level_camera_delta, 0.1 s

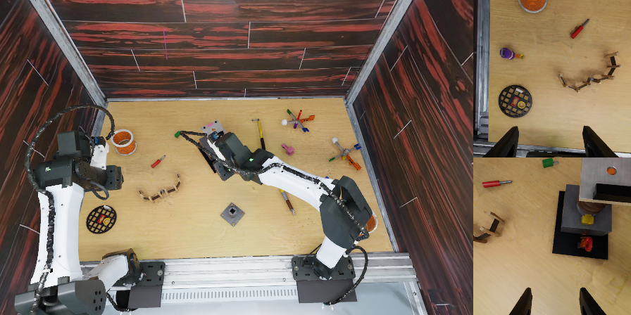R -41 790 434, -40 79 46, 77 2 64, 43. L -362 708 329, -4 93 36, 99 1 11, 64. Camera 936, 1 86 50, 100 -1 0

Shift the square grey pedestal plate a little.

R521519445487493487501 L500500500500500500501
